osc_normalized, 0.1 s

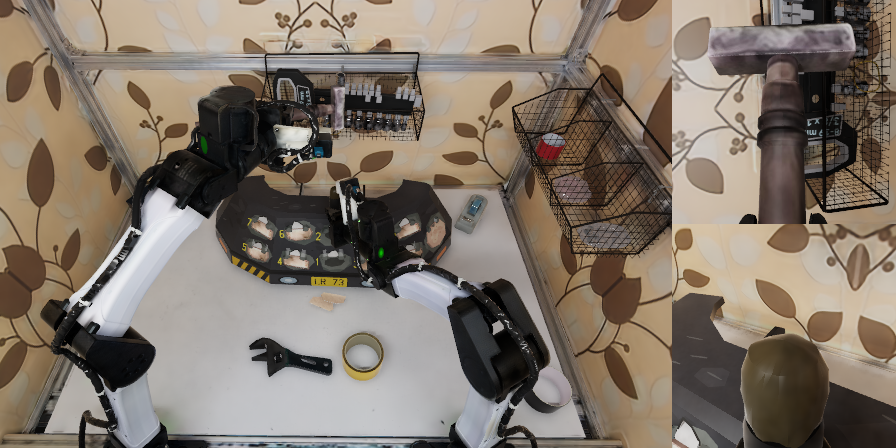R 465 -46 210, 84 49 -24, 48 -87 -9, 24. L 457 37 466, 92 -34 -21, -21 5 -98, 21. Camera -133 -55 881, 64 1 -77, 1 -100 0

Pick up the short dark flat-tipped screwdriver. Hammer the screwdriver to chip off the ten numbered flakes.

[-0.016, 0.010, 0.011, 0.008, -0.003, 0.011, 1.00, -0.013, -0.001, 0.011, 0.001, -0.006, -0.005, 1.00]
